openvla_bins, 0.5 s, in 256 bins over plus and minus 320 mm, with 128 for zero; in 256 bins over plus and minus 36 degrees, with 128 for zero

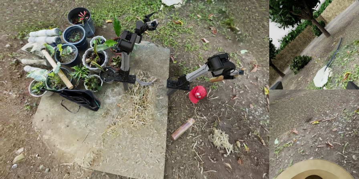R 887 -128 1098, 94 14 33, -14 99 -2, 53. L 174 -597 1037, 77 -64 2, 53 65 55, 85. Camera 1578, 1 -28 -96

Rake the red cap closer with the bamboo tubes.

118 113 145 171 126 139 33 128 127 124 89 150 118 224
